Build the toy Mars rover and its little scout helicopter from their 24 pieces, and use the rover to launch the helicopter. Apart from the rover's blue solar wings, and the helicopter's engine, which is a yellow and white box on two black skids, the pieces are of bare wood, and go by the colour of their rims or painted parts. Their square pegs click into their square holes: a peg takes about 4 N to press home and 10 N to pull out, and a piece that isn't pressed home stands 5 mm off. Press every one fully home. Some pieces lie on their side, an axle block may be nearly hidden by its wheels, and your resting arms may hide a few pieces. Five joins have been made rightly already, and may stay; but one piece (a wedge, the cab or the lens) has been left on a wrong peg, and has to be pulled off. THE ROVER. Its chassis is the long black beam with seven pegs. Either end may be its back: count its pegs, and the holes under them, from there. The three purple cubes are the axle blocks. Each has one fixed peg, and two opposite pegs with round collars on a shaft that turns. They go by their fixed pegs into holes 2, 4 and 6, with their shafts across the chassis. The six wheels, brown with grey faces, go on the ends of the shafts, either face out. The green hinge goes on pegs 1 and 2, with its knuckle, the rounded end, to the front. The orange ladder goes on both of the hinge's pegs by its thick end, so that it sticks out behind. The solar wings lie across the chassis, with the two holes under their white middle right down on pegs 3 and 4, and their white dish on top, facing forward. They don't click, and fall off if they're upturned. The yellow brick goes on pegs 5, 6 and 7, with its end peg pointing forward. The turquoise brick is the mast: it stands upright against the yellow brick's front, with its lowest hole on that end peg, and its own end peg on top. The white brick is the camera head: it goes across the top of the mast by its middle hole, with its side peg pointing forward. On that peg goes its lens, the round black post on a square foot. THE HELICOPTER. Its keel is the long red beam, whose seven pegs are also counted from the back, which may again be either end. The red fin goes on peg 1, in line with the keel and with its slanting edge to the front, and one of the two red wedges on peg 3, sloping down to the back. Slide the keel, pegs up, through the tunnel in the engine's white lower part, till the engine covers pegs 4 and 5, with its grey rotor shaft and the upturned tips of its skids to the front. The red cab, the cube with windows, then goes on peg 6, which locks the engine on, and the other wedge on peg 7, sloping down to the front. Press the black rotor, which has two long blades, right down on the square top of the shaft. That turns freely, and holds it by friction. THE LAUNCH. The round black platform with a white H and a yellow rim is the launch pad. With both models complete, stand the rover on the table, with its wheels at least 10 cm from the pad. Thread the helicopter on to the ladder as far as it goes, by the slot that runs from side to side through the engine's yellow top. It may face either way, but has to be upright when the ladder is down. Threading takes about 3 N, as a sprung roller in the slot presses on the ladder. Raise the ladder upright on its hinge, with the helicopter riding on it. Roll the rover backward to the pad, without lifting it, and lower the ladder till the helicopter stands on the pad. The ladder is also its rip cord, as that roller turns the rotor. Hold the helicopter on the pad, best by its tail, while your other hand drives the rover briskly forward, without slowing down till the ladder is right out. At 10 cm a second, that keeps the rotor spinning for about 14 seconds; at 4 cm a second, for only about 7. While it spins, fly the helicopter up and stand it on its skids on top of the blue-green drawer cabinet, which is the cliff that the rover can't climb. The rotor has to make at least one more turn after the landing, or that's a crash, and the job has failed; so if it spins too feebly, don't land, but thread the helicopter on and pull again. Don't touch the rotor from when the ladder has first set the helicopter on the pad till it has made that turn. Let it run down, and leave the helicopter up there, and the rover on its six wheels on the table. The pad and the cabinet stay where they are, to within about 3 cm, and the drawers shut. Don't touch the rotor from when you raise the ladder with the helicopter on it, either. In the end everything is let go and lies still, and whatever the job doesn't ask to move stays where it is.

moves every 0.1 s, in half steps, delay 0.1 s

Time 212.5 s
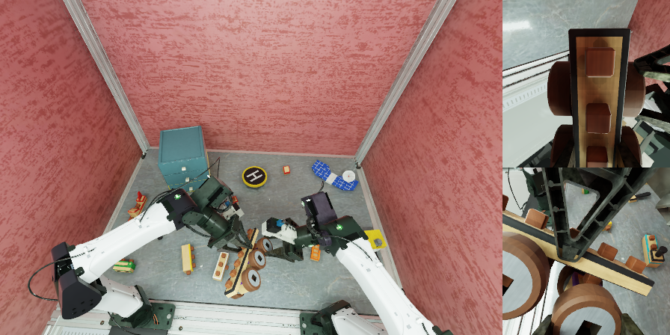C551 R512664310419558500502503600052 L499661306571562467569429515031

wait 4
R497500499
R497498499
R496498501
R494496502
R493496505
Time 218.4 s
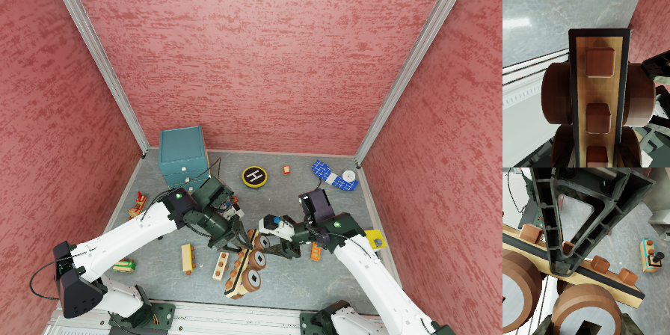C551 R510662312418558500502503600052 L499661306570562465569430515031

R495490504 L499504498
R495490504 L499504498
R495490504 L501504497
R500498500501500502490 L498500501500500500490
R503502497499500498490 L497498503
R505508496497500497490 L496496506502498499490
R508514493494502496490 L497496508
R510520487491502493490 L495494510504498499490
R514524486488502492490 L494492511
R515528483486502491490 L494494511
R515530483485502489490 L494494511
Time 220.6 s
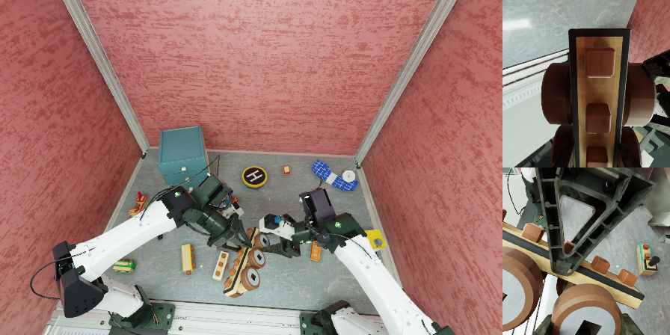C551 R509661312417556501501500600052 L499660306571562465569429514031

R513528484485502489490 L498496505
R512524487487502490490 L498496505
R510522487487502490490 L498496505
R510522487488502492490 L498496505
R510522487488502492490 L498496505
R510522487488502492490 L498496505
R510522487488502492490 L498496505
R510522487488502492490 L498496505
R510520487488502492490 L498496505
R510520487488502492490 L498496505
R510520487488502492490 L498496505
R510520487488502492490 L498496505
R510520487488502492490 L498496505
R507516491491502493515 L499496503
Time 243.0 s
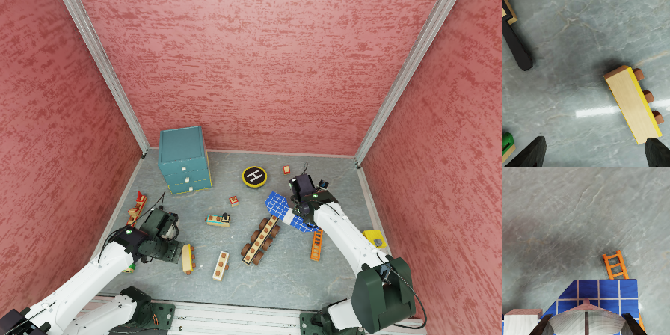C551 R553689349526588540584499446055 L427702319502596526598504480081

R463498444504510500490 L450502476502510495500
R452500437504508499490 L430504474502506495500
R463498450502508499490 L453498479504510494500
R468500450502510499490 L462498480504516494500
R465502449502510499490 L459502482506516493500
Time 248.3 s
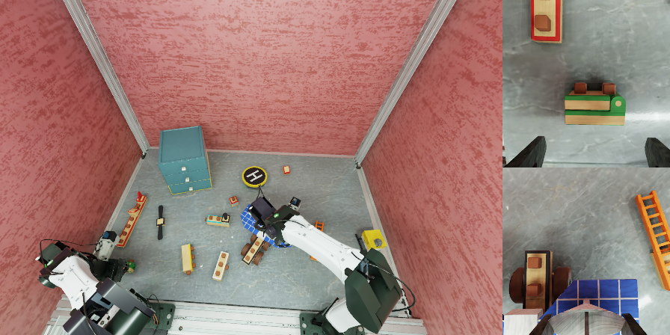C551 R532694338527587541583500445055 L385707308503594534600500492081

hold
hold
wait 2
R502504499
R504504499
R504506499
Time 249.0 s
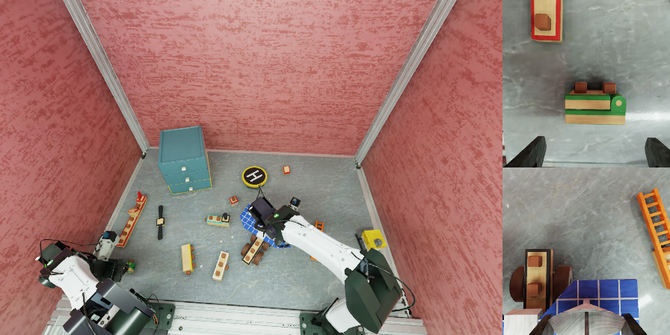C551 R532695338527587541583500445055 L385707308503594534600500492081

R503504501
hold
hold
hold
hold
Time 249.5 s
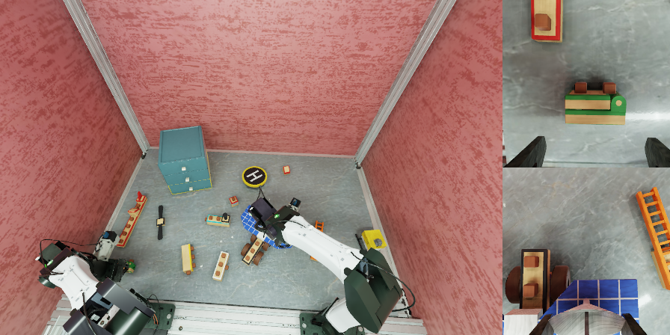C551 R532696338527587541583500445055 L385707308503594534600500492081

R500502500
R498504501
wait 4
R497504499
R497506499
R496506500
R496508500
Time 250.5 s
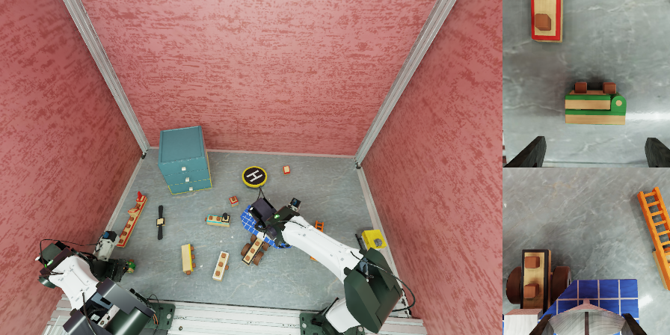C551 R532696338527587541583501445055 L385707308503594534600500492081

R498508501
R500510500
R500510500
R500506500
R498504501
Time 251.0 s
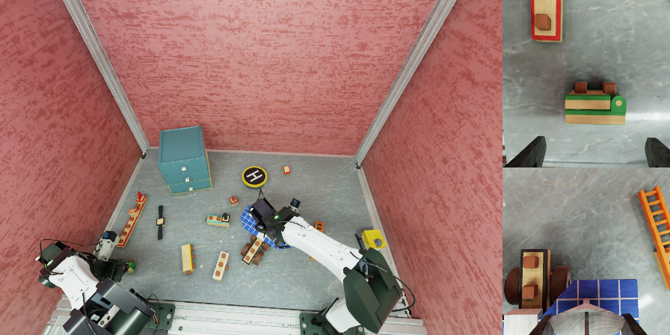C551 R532697338527587541583501445055 L385707308503594534600500492081

R498504501
R500504500
R500504500
R500504500
hold
R500506500
R500510500
R500512500
R500512500
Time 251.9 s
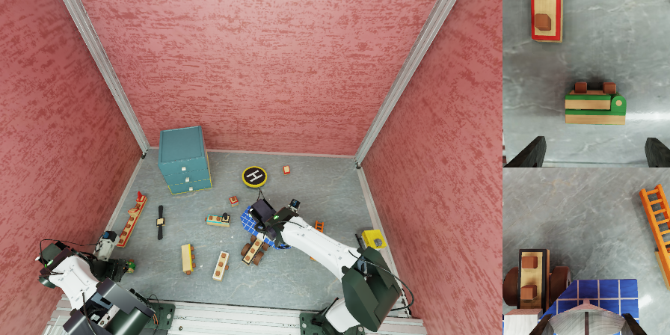C551 R532698338527587541583500445055 L385707308503594534600500492081

R500508500
hold
hold
hold
R500500500500500500515
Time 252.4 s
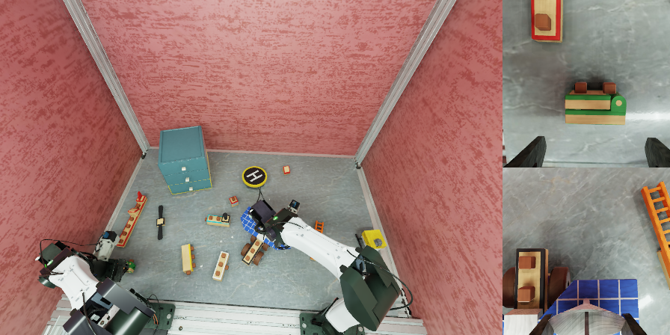C551 R532699338527587541583500445055 L385707308503594534600500492081

R500500500499500498515
R500500500499500498514
hold
hold
hold
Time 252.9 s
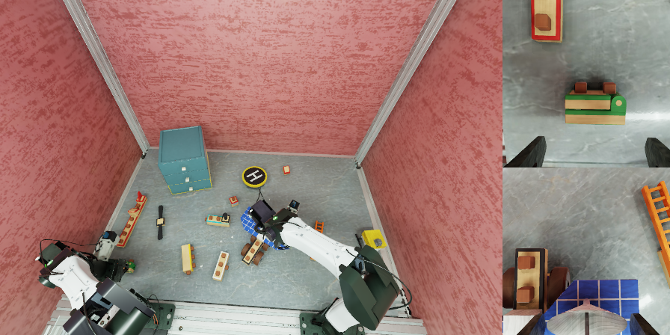C551 R532700338527587541583500445069 L385707308503594534600500492081

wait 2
R498482494 L501500497508500499500
R495470491 L500500496514500499500
R492462490 L503500497519502499500
R491468493 L511502500516506498500
R495470493 L516508502516508496500
R497470493 L518510502515508494500
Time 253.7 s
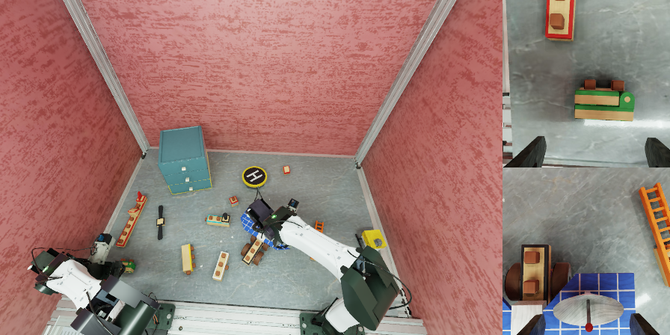C551 R531697337528588540583499445069 L383706306501592539600502494081

R496466495 L518510502517506493500
R493464494 L518508502518506495500
R496464495506500504500 L517508504516506496500
R498466494506500504500 L517508504516506496500
R499468496506500504500 L517506506514506497500
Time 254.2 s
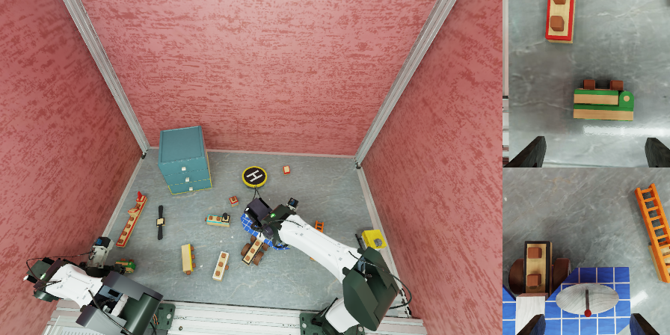C551 R530694336528588539583498445069 L383707306502589545600501494081

R497470497506500504500 L517506506511506496500
R496474500506500504500 L517506506509506495500
R496476500506500504500 L517506504507504495500
R496478501507500506500 L514506503505502496500
R496478501507502506500 L510504503
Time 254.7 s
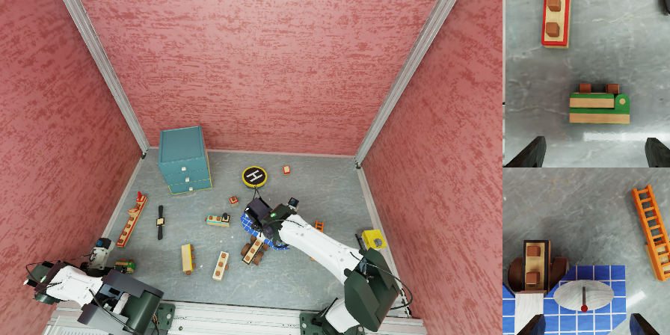C551 R531693335528588538584497445069 L384708306504587549600501492081

R496480501506502504500 L504500500
R496486501
R500496500
hold
hold
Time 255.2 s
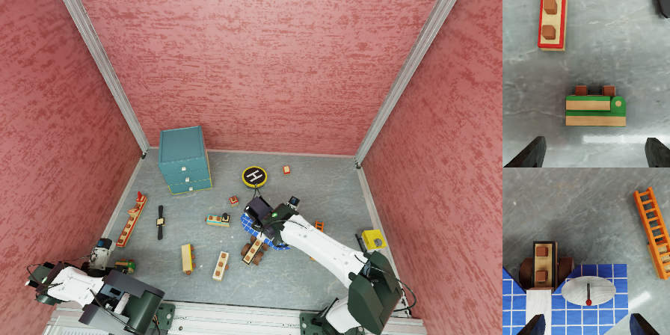C551 R530690335526587541583501445069 L385708306504586550600500491081

L502518506
L502534512
L502532512
L494524513
L489520511
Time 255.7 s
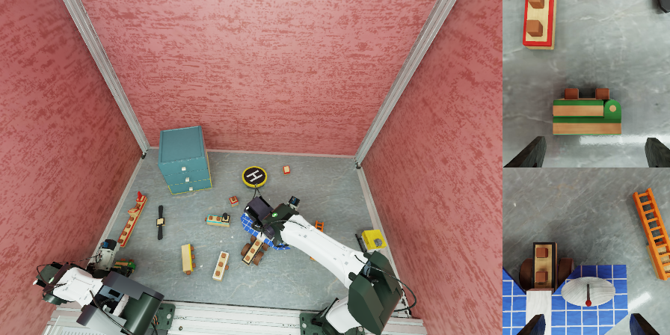C551 R530690335527587541583501444069 L386712307506586550600499490081

L491526510
L493530509
L492520507
L492518507
L490516508
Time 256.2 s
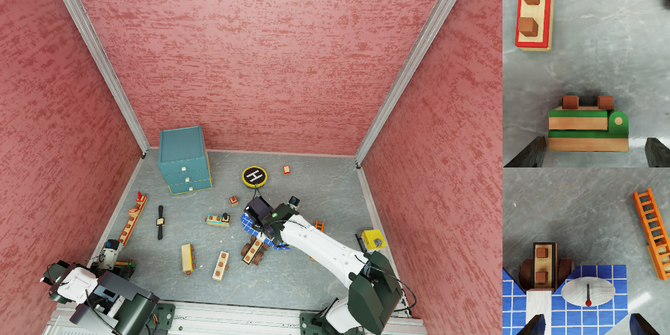C551 R530690336527587541583501444069 L386716309505586551600499491081

L493520505
L493522505
L493522505
L493522505
L491516504
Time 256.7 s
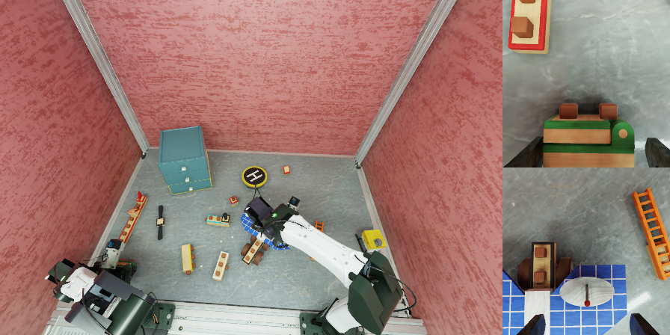C551 R530690335527587541583500444069 L387719310506586551600499491081

L489510500
L491506499
L492506497
L494506496
L494506496
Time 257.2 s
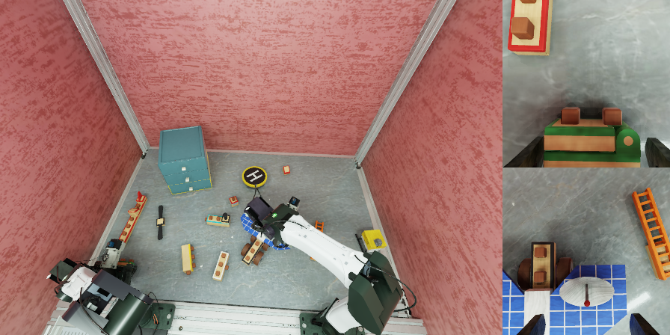C551 R530690335527587541583500444069 L386720311505585552600500491081

L497506497
L497504497
hold
hold
hold
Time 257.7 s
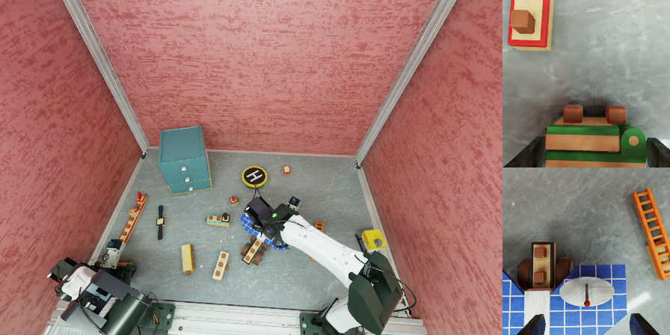C551 R530690335527587541583500444069 L385721311504587550600500492081

L500500500500500500460
L500500500500500500460
L500500500502500499460
L501500502501500497460
L501500502501500497460
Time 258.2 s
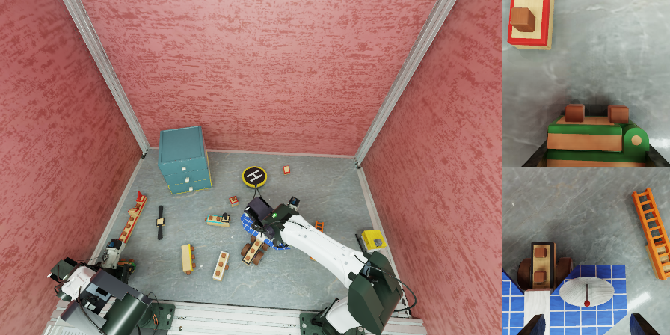C551 R530690335527587541583500444069 L385721311504587549600500492063

hold
hold
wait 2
R494488502497486510493 L503476501
R488476502494472517493 L503452501
R472468505490460525500 L508434503509514496490
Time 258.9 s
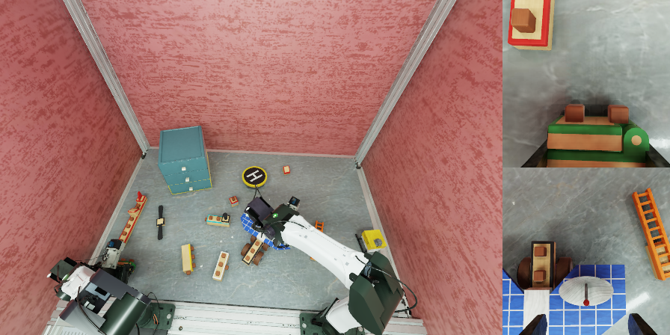C551 R530689335525588541585500447064 L386720310505587549600499492063

R456468508488454530500 L514422508519524495490
R436476512486450531500 L539426513526536490490
R418474517488448535500 L566432520529544487490
R409470520490448536500 L589438525531546486490
R405472522490450536500 L597440529531544486490
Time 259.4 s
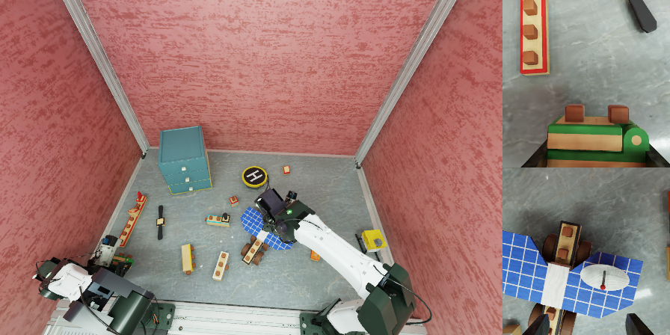C551 R524684335500593537595512470063 L390708312518581557597496475063

R419480518493458531500 L581448526528534489490
R422488520492462529500 L582452528526530490490
R424490519494462528500 L584456528525528488490
R421488522494464528500 L589458530525528488490
R421488522494464530500 L592464527521524483490
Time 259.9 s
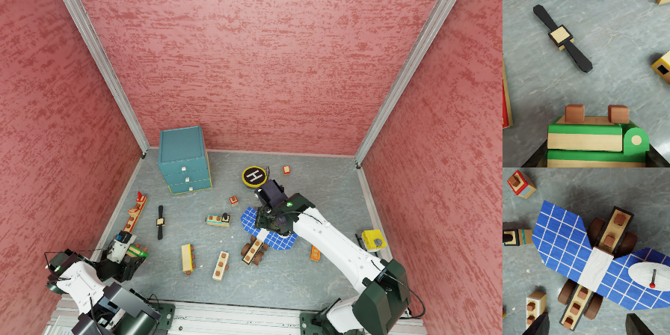C551 R513682337480594529597524489063 L405701318534571561588499452063

R421486522494464530500 L596472525521520481490
R423486523494464530500 L593472528521518481490
R423488523495462532500 L589474530521516481490
R427490522495462532500 L585472536519514482490
R428492519495462532500 L581474537516512481490
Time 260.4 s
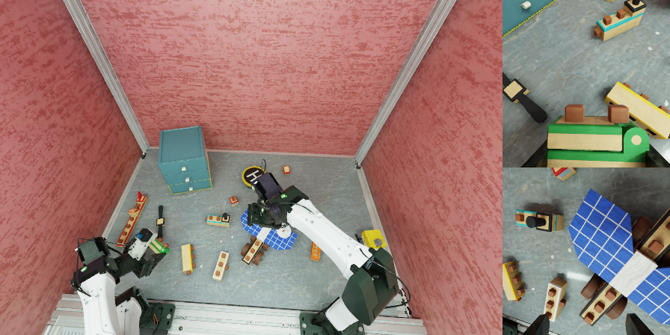C551 R504683339465592518594535504063 L426698321552562560576500435063

R432492518497462531500 L576474541517510483490
R436492516498462533500 L567474547518506486490
R440494517498462533500 L565474552522504489490
R446494517496462534500 L567470556526504490490
R451496517496460534500 L568466559529504491490
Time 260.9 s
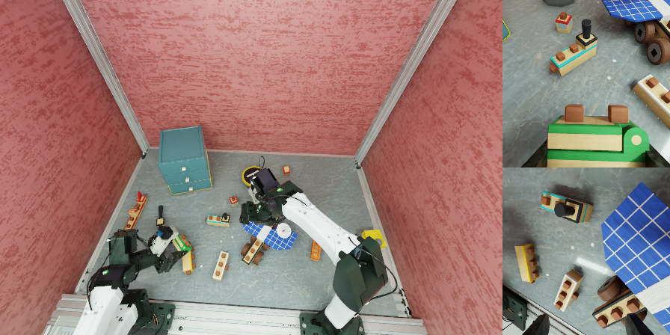C551 R498684340453588507588545517063 L442697323566554552564496423063

R456498513497460536500 L568464564531504490490
R463494510498470529500 L570462565534506489490
R468488506501478523500 L574458564537506486490
R471484507503486518500 L578452562539510485490
R474484510502490516500 L581446561543512483490
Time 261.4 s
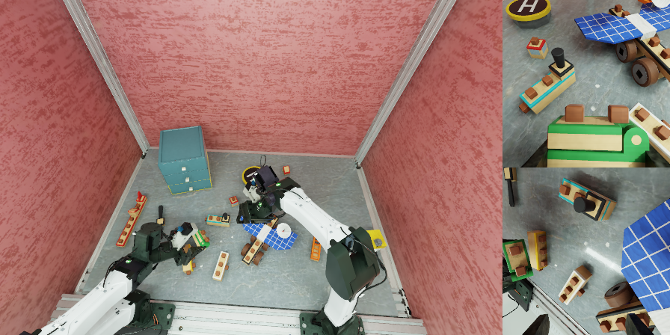C551 R495686340445583497580554527063 L458699328574549545553498415063

R475486512501492514500 L584442562546516480490
R476486511501492514500 L581432559547516477490
R480490510502494512500 L579424559551518476490
R488494507501496508500 L577414554552520473490
R493498505 L572416547548520475490
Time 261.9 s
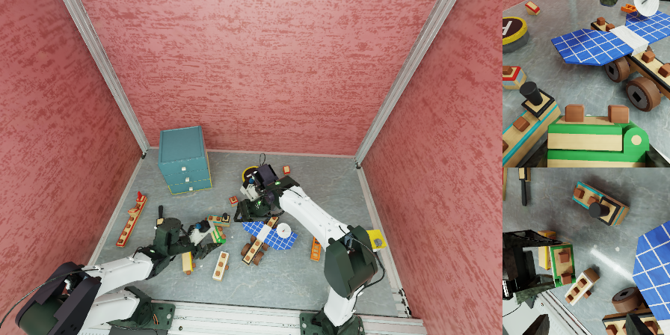C551 R492685341440580495575558531063 L472702334582543539542503409063

R497500503 L556424534543518477490
L548428529540518480490
L543436522538518481490
L540442521536518482490
L536448516532518483490
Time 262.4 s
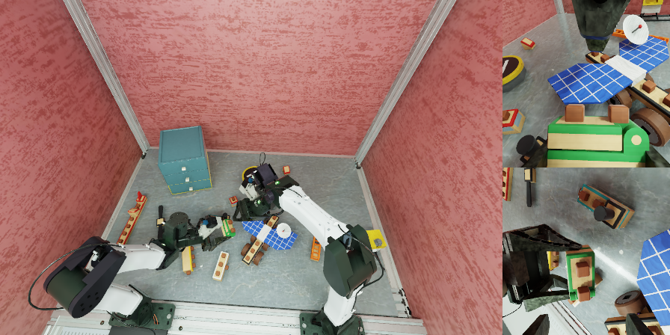C551 R492684342439579495574559532063 L480699339588531535533511406063

L534450515531516486490
L529448514529514487490
L528452513533520485490
L528456513536526482490
L524458512534526483490
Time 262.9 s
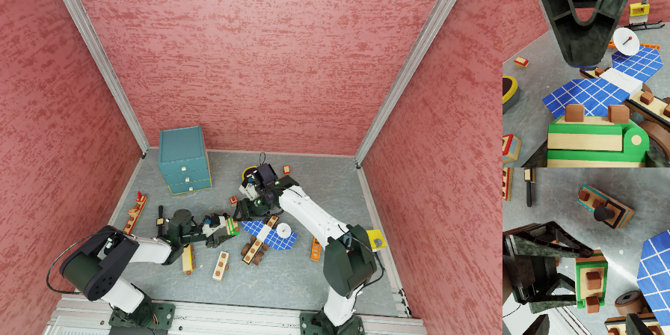C551 R492684342439579495574559532063 L485698340593525528524517404063

L516456509531518486490
L510450509529510487490
L507454508524506489490
L506460510520502490490
L505466513518502491490
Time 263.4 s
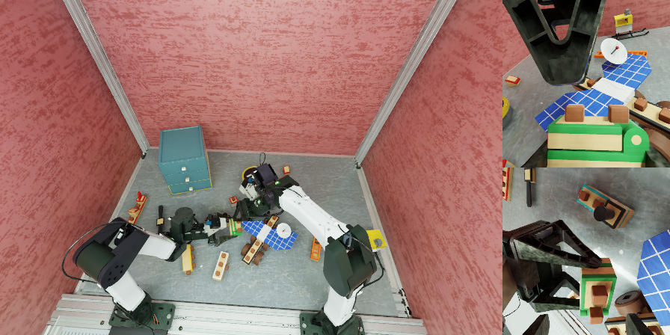C551 R492684342439579495574559532063 L487696339596519520516523404063

L502472512515500494490
L501482508509500496490
L499492503
L500498500
L500498500
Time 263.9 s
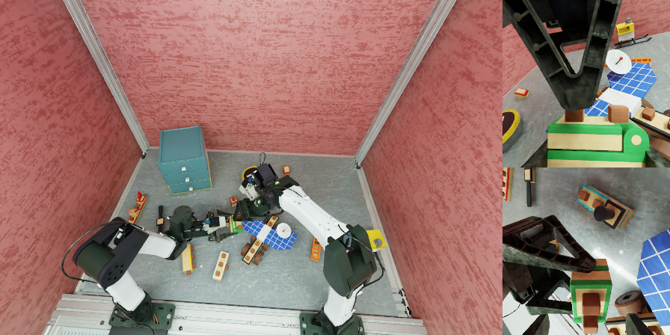C551 R492684342439579495574559532063 L488693341597515521516529406063

hold
R493512498
R488522496499500503500
R483530496
R487530494
R483524496
R479522495
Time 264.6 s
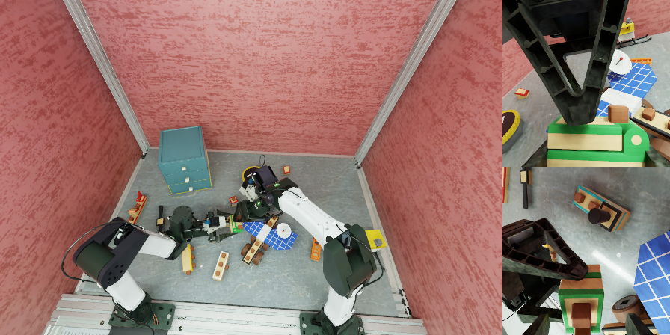C551 R491687342438579496574559531063 L488692341597515521516529406063

R477524492
R479526491
R482526492
R483526494
R487522494
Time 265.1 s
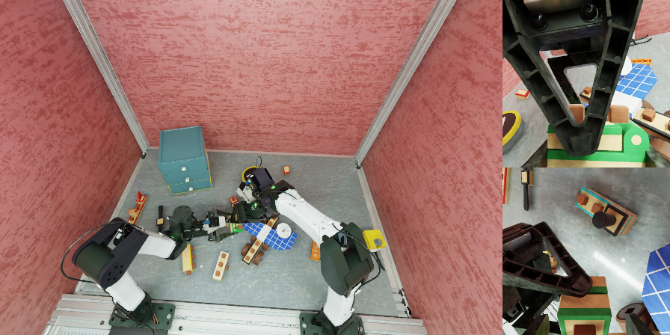C551 R488690342438578496574560531063 L488692341597514521516529406063

R491518493
R493514492
R495514491
R495512491
R498508494
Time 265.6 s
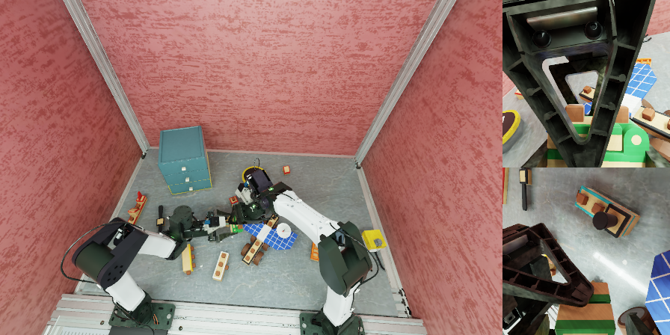C551 R487691342438578496574560531063 L488692341597515521516529406063

hold
hold
R500500500500500500460
R500500500500500500460
R500500500500500500460
